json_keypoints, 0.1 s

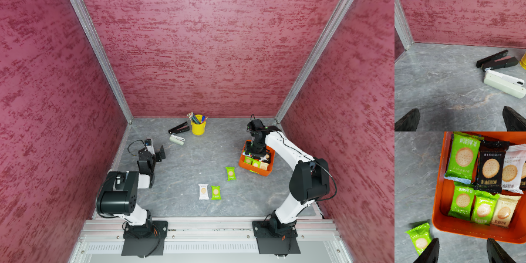R 347 -246 127, 18 -8 -98, -21 -98 4, 52. L 397 315 115, 96 5 -28, 7 -100 5, 92. Camera -131 74 893, 64 -1 -77, -1 -100 1
{"right": {"points": [325.1, -237.0, 244.8, 354.6, -211.2, 125.8, 339.5, -281.4, 128.6]}, "left": {"points": [281.9, 308.7, 148.5, 400.7, 259.0, 117.7, 393.1, 370.5, 111.9]}}

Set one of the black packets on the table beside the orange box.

{"right": {"points": [352.7, -268.9, 248.1, 385.9, -238.8, 131.0, 372.6, -310.1, 131.4]}, "left": {"points": [281.9, 308.8, 148.5, 400.7, 259.1, 117.8, 393.1, 370.6, 111.9]}}
